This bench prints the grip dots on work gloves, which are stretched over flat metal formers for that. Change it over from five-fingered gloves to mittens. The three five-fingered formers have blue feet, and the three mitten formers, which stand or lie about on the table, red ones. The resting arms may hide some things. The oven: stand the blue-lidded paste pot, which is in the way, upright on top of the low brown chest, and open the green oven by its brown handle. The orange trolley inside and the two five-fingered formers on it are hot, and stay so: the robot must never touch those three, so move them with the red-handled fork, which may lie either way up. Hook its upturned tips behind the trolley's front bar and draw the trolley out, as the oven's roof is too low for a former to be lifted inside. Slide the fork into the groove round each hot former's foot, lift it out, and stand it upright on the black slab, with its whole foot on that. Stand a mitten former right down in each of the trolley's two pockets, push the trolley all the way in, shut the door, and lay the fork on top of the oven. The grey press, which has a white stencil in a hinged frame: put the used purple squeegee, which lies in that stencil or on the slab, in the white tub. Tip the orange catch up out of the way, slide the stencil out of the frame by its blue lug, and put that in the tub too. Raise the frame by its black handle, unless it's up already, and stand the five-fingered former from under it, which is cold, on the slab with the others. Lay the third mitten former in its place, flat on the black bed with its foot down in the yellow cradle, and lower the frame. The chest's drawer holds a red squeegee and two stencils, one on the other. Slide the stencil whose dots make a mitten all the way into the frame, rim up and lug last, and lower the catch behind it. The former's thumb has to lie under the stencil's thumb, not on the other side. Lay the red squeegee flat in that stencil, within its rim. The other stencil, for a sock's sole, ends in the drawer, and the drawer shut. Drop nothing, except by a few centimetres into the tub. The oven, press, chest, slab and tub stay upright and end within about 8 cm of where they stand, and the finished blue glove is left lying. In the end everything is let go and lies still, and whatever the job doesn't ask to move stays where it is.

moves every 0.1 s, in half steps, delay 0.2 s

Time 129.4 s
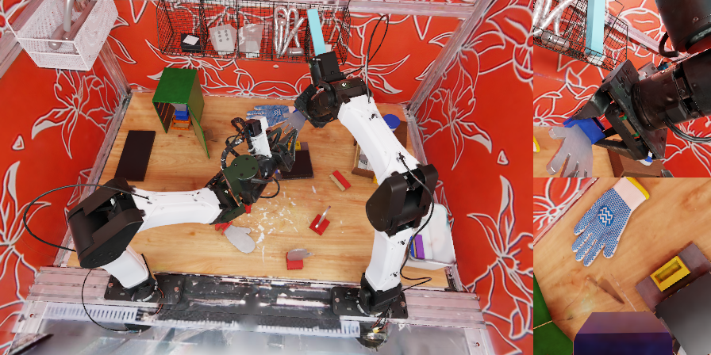C560 R530656400481580557568553449044 L515640368551489586574454451045

R512414470506556580490 L504484499
R510424476507552579490 L507488498
R510446476506544568490 L507488498
R509458480508538558490 L507492498
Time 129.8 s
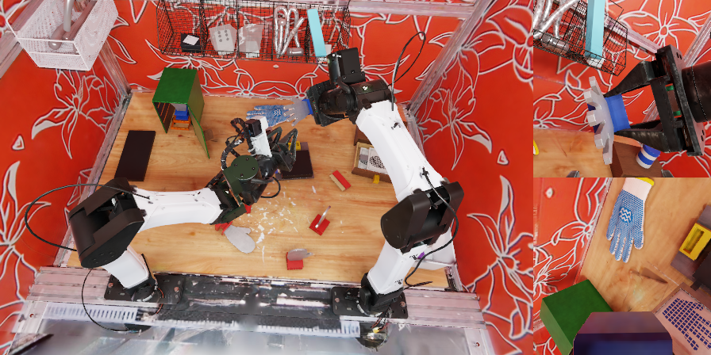C560 R533646395474574562535568435044 L515640368550488586574454451045

R508484484503526539490 L506496500
R509504486500518523490 L506498500
R508494496504510514490 L506498500
R504482501507506509490 L506498500
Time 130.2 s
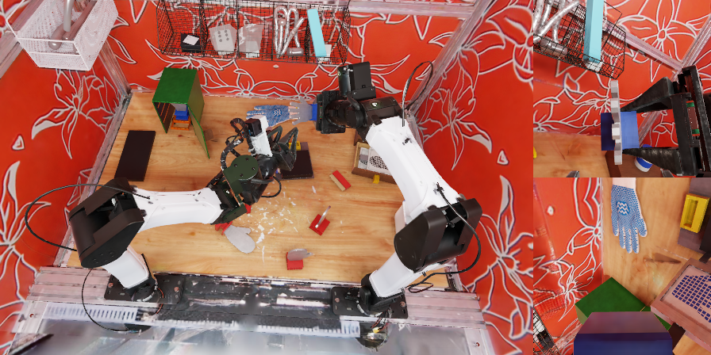C560 R535648389469570565502569427044 L515638368550487586573453450045

R502462505512504508490 L506498500
R501460504512502508490 L506498500
R501460504513502506490 L504498499
R501460504513502506490
